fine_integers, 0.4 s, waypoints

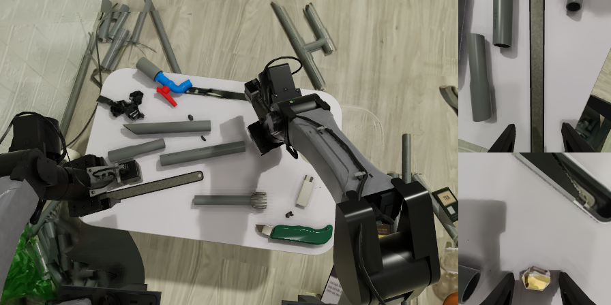R 394 -81 14, 17 11 -98, 53 -85 0, 49. L 238 234 75, 10 -33 -94, -95 -30 1, 51. Camera 153 -6 759, 25 1 -97, 7 -100 0
39398,-8066,1418,-29520,-8419,-2999,4882,23806,23444,7506,23430,-17139,4054,5085

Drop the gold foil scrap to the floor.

38877,-8266,905,-29571,-8343,-2771,4467,23680,23435,7512,23486,-17057,4008,5150
